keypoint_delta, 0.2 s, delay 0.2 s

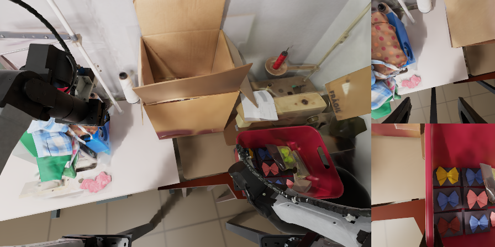R 226 690 139, 11 83 55, 98 -18 7, 4. L -261 436 242, 1 95 33, 100 1 -5, 62. Camera 850, 0 89 45, 100 0 0

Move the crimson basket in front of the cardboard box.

R500468496502497504493499503 L500500500504500500495500500
